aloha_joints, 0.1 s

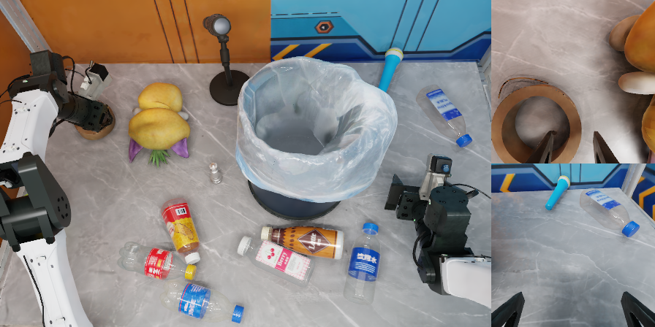R joints 1 89 21 42 8 4, 377 -320 67, 89 -12 -45, -13 -99 0, 93. L joints 14 142 128 -54 15 34, 563 400 51, 41 -17 -90, -38 -92 0, 38. Camera -4 -5 854, 48 6 -88, 2 -100 -5
[0.242, 2.485, 2.231, -0.936, 0.260, 0.591, 0.40, 0.010, 1.560, 0.362, 0.729, 0.131, 0.069, 1.00]

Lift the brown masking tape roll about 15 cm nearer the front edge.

[0.236, 2.519, 2.220, -0.896, 0.265, 0.572, 0.39, 0.010, 1.560, 0.362, 0.728, 0.131, 0.069, 1.00]
